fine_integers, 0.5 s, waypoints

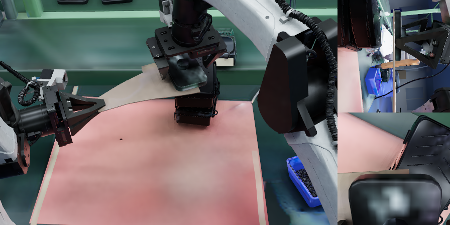R 409 18 156, 19 8 -98, 39 -92 0, 85. L 321 174 139, 38 -93 -1, -7 -4 100, 2. Camera -249 1 704, 70 5 -71, 4 -100 -4
40931,1790,15582,-30240,-6139,-3076,8534,32144,17373,13935,15712,2479,3611,247

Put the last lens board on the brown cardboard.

37585,538,19163,-29962,-6267,-4016,8612,33839,17439,13963,15671,2956,3893,0
